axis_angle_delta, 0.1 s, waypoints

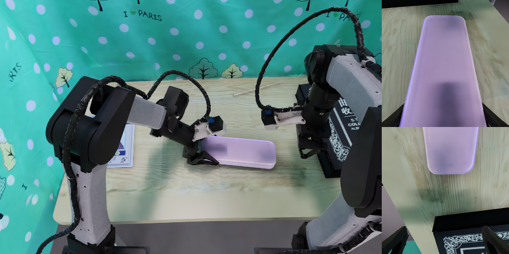R 269 -255 123, -2 0 -100, 99 -13 -2, 92. L 303 -41 24, -8 -80 -59, -100 10 0, 82. Camera -132 -2 700, 61 4 -79, 2 -100 -4

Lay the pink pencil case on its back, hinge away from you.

right position: 0.0 0.0 0.0; rotation: 0.06 0.94 -0.35 0.6; gripper: 9.3
left position: -0.6 -0.1 -1.2; rotation: -0.22 0.84 -0.50 1.6; gripper: 7.1
